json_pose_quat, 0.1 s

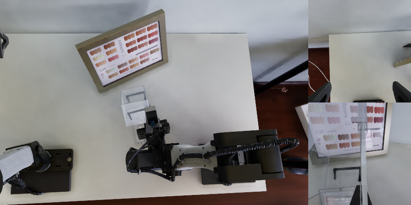R 153 -41 78, 95 16 -25, 18 -98 6, 3. L 276 346 326, 48 -3 -88, -4 -100 1, 94. Camera 2 1 867, 21 -8 -97, -4 -100 7
{"right": {"position": [0.153, -0.041, 0.078], "rotation": [0.032, -0.787, -0.087, -0.610], "gripper": 0.003}, "left": {"position": [0.276, 0.346, 0.326], "rotation": [0.009, 0.968, -0.020, 0.248], "gripper": 0.094}}

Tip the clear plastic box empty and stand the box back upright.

{"right": {"position": [0.154, -0.042, 0.084], "rotation": [0.032, -0.736, -0.040, -0.675], "gripper": 0.000}}
